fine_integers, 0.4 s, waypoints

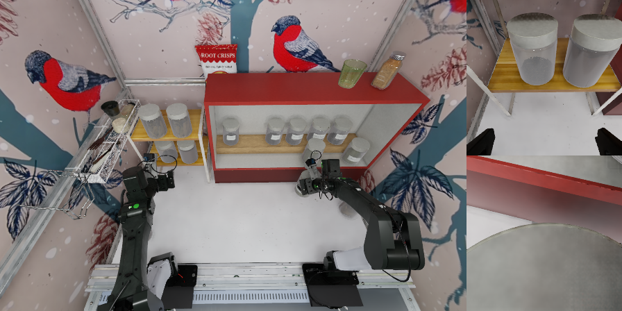R 352 -284 107, 54 16 -83, 26 -97 -2, 81. L 321 354 256, 90 0 -44, 0 -100 0, 92. Camera -123 66 883, 65 0 -76, -1 -100 0
35230,-28367,10689,-28898,-3690,-8873,8091,32149,35395,25645,-26647,-53,-16611,9180

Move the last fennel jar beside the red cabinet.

36503,-30884,10772,-26046,-8781,-9481,7449,32149,35381,25646,-26636,-30,-16640,9180
